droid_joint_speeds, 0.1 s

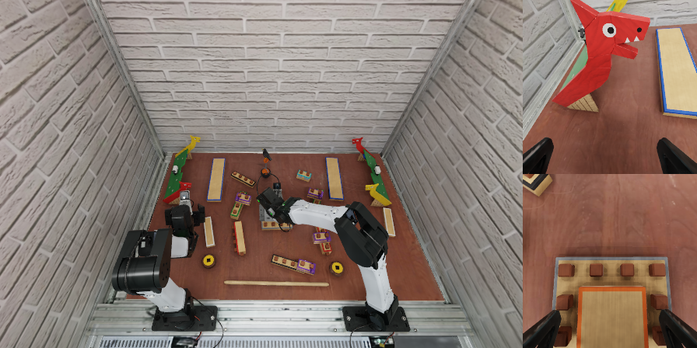R joints 47 121 83 -26 24 39, 382 1 43, 56 2 -83, 3 -100 0, 93. L joints 4 92 21 45 -13 7, 376 367 76, 86 28 -43, 21 -96 -20, 93. Camera -118 65 903, 63 0 -78, 0 -100 0

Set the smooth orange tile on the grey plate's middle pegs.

[-0.01, 0.00, 0.02, -0.01, 0.00, -0.01, 0.00, 0.00, 0.00, 0.00, 0.00, 0.00, 0.00, 0.01]
